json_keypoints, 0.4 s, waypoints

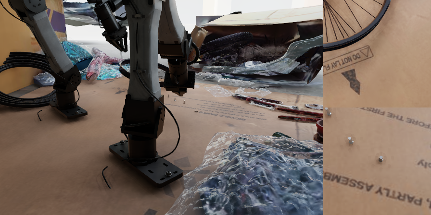R 330 -16 64, 51 40 -76, 63 -78 2, 4. L 276 275 201, 48 0 -88, -1 -100 0, 25. Camera -290 -638 321, 61 72 -34, 76 -65 0
{"right": {"points": [269.0, -63.6, 155.6, 322.8, -6.7, 63.9, 338.1, -25.5, 64.4]}, "left": {"points": [218.2, 275.1, 306.5, 275.4, 252.4, 201.0, 275.7, 297.8, 201.1]}}

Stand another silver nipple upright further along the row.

{"right": {"points": [263.8, -53.2, 124.4, 345.7, -7.9, 48.4, 354.0, -28.5, 48.4]}, "left": {"points": [218.4, 275.0, 306.6, 275.6, 252.0, 201.1, 275.8, 298.3, 201.3]}}
